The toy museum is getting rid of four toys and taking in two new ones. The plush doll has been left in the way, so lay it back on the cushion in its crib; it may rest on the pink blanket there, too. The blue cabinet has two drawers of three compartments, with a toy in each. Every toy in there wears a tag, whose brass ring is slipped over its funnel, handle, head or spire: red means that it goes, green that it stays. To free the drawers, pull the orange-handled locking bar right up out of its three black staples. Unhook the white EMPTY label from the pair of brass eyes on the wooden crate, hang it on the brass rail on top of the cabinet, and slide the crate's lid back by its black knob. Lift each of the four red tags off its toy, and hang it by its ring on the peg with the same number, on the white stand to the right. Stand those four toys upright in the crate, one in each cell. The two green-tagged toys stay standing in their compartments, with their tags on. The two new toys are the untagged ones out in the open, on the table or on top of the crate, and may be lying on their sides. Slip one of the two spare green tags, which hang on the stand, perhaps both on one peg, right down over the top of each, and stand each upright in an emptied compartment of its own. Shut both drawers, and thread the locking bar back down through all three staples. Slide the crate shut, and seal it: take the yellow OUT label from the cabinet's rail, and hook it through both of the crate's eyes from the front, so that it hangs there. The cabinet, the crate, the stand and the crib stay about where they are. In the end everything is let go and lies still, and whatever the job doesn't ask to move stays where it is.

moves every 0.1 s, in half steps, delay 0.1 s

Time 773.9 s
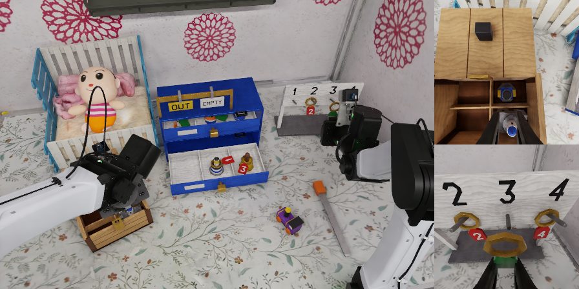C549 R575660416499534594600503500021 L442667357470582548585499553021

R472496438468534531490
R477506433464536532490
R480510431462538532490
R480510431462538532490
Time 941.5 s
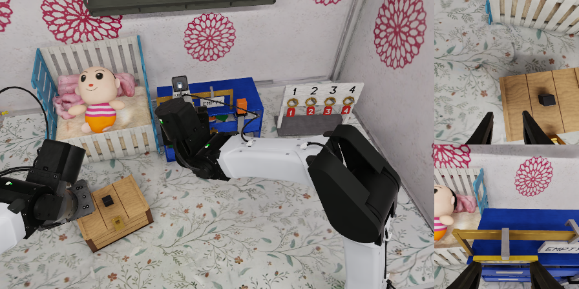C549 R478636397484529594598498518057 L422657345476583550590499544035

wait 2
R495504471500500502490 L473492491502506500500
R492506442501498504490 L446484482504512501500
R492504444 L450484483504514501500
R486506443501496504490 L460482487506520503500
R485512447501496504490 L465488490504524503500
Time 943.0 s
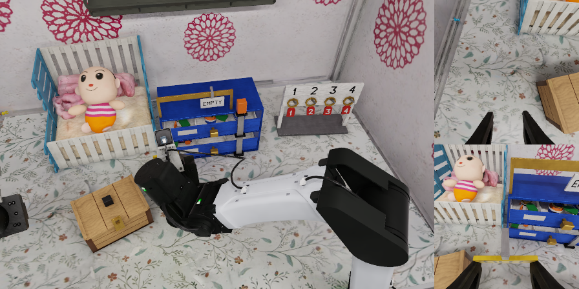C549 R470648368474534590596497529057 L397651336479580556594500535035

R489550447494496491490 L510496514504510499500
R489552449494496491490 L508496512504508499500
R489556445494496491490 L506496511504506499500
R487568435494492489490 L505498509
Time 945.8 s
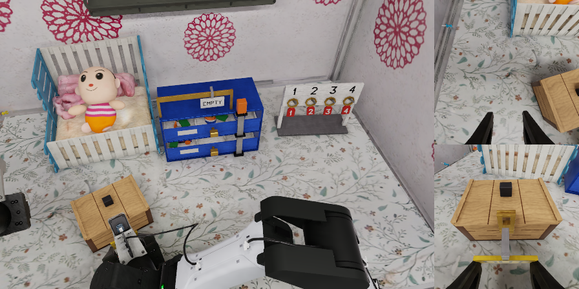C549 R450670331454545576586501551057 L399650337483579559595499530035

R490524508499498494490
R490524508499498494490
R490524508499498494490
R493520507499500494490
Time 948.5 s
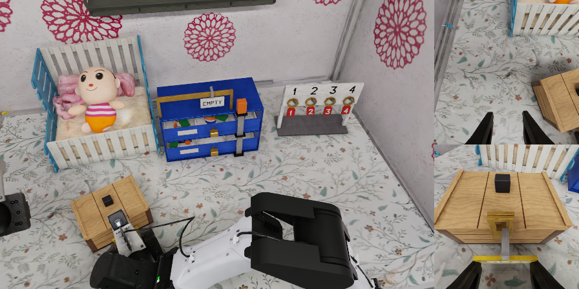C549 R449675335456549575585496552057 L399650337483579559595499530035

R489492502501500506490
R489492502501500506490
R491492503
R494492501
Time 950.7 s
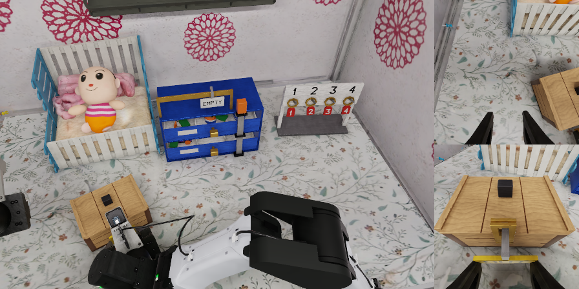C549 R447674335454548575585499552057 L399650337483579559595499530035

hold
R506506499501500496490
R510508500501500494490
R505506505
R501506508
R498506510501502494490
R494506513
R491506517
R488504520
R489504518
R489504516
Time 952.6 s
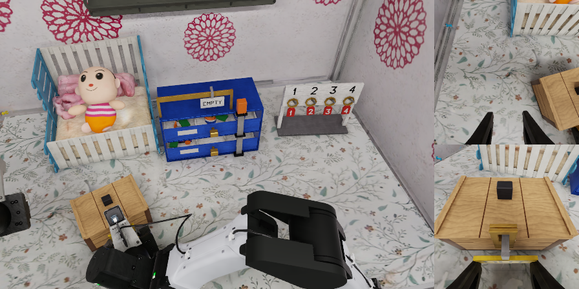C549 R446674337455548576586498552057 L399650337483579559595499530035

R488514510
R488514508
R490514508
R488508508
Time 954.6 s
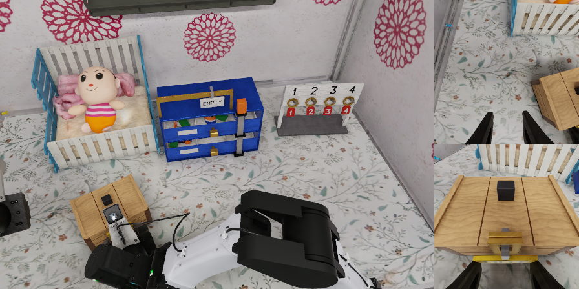C549 R444676338455548575586499551060 L399650337483579559595499530035

R502500498502500500512
R502496500
R502494500
R504496501
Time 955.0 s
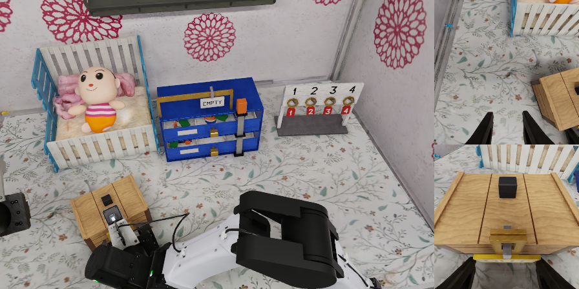C549 R444677338455548575585499552071 L399650337483579559595499530035

R527470474
R548446448502504502500
R572434462499506504500
R576420485496508509500
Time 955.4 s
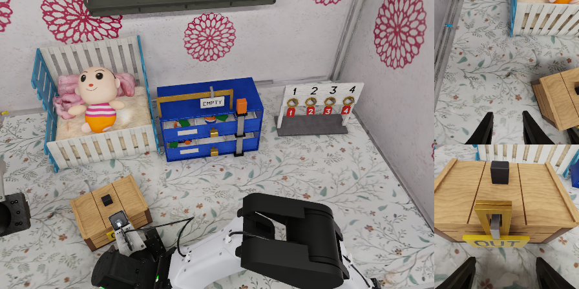C549 R449677334456550575585496552071 L399650337483579559595499530035

R586434519495512507500
R565460526495510503500
R566472526494508499500
R569474522494504497500
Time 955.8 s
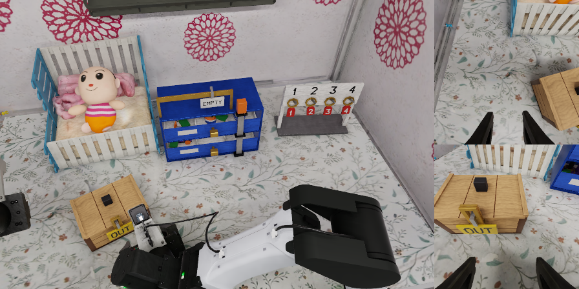C549 R460669334457550575587498550071 L399650337483579559595499530035

R577470522494504497500
R562464519
R548468515496500501500
R541474511
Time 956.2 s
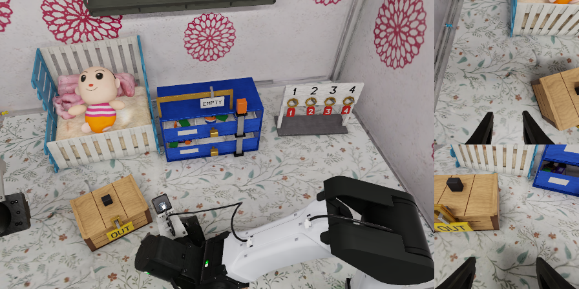C549 R471667338460552575588498548071 L399650337483579559595499530035

R540478513496500499500
R532478512
R527478509
R523482506496500501500
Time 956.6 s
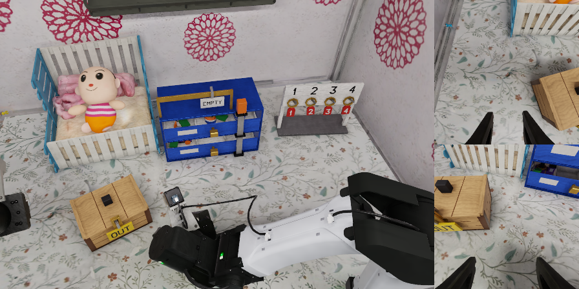C549 R477665340461553575588498547071 L399650337483579559595499530035

R523482506
R521480506
R523482506
R519482505
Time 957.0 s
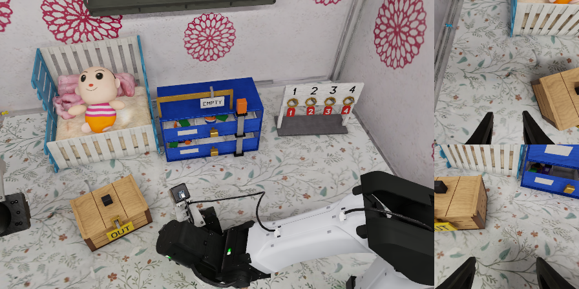C549 R480664341461554575588499547071 L399650337483579559595499530035

R514484502
R508484501
R506486499
R506486499
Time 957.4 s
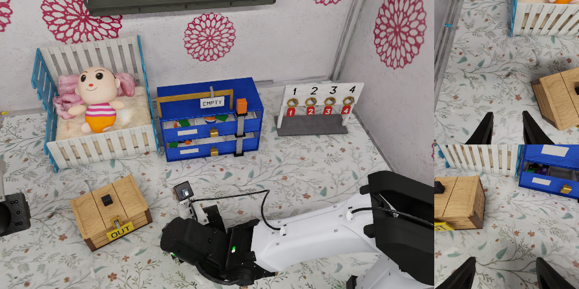C549 R481664341461554574588499547071 L399650337483579559595499530035

R506486501
R506486499
R504488501
R504494501
hold
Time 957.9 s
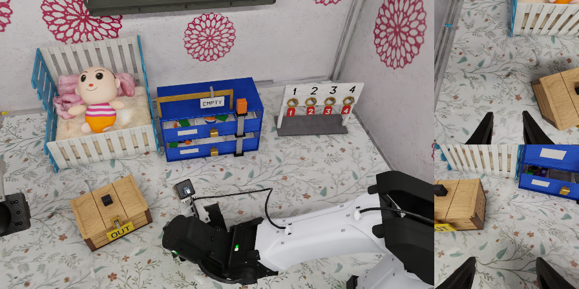C549 R481662341460554574588500547071 L399650337483579559595499530035

hold
hold
hold
hold
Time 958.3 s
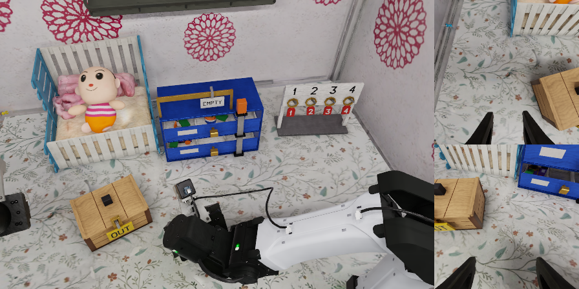C549 R481662341461555574588499547071 L399650337483579559595499530035

hold
hold
hold
hold
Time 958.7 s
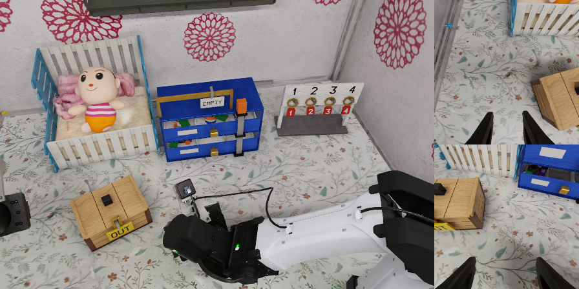C549 R481662341461555574588499547071 L399650337483579559595499530035

hold
hold
hold
hold
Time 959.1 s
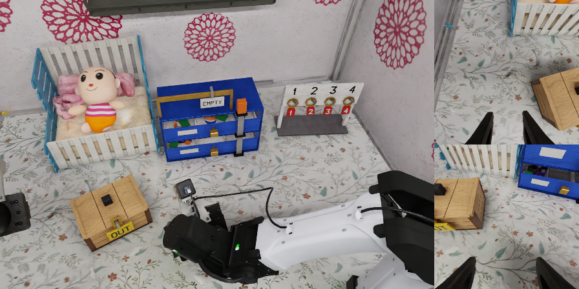C549 R481662341461555574588499547071 L399650337483579559595499530035

hold
hold
hold
hold
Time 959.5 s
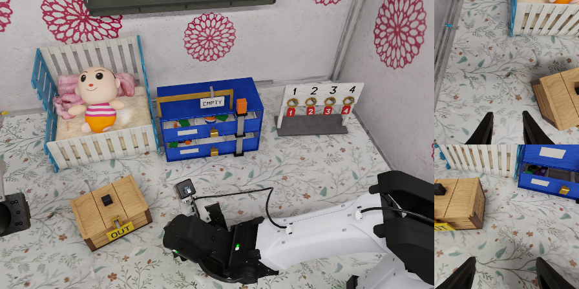C549 R481662341461555574588499547071 L399650337483579559595499530035

done
